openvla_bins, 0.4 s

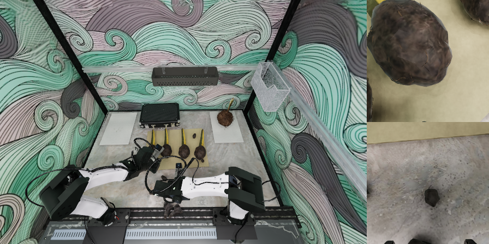R -24 326 793, 0 17 99, 100 0 1, 51. L -145 228 886, 40 6 91, 81 44 -39, 16. Camera 880, -1 -65 -76

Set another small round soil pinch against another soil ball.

128 128 127 128 128 128 144 128 127 129 128 128 127 29
